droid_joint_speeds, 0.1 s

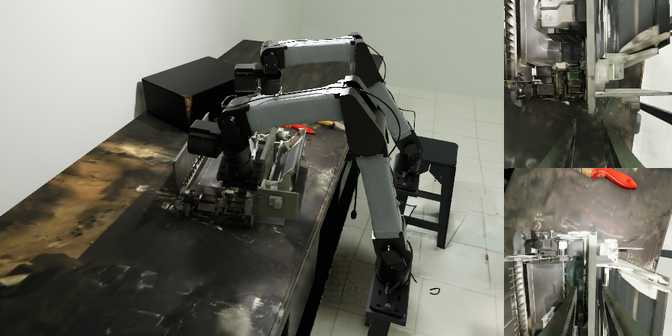R joints 19 126 122 -86 20 99, 418 -148 145, 9 -32 -94, -98 -17 -4, 36. L joints 4 109 93 -72 25 85, 368 186 139, 6 -42 -91, -99 -15 0, 36. Camera 57 946 736, 30 -78 -55, -93 -36 0

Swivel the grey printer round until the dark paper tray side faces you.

[-0.05, -0.07, -0.49, 0.40, 0.00, -0.06, 0.62, -0.12, 0.03, -0.47, 0.55, 0.00, -0.12, 0.62]
